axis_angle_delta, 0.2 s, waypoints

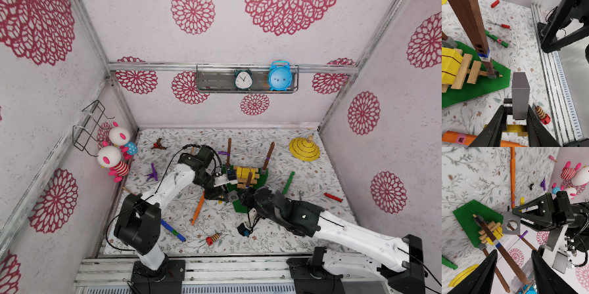R 208 -23 219, 59 48 -65, 21 69 69, 53. L 245 45 154, -20 -67 -72, -97 6 22, 35. Camera -93 83 909, 62 -3 -79, -2 -100 2

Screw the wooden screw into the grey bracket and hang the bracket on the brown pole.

right position: 0.0 0.0 -0.4; rotation: -0.89 -0.43 0.10 0.5; gripper: 5.4
left gripper: 0.0
